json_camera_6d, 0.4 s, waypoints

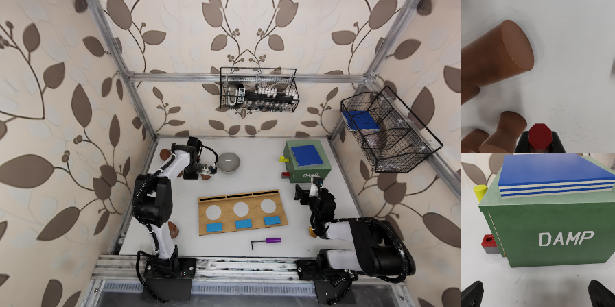R 366 159 909, 3 -52 85, 100 2 -2, 93. L -186 108 947, -8 46 89, -1 89 -46, 15. Camera 898, -1 -63 -77
{"right": {"position": [0.366, 0.159, 0.909], "rotation": [0.009, -0.855, -0.519, 0.999, 0.024, -0.023], "gripper": 0.093}, "left": {"position": [-0.186, 0.108, 0.947], "rotation": [0.997, 0.041, 0.068, -0.006, 0.889, -0.458], "gripper": 0.015}}

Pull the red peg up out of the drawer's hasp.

{"right": {"position": [0.366, 0.159, 0.909], "rotation": [0.009, -0.854, -0.519, 0.999, 0.024, -0.022], "gripper": 0.093}, "left": {"position": [-0.252, 0.143, 0.958], "rotation": [0.956, 0.157, 0.249, -0.012, 0.866, -0.500], "gripper": 0.011}}
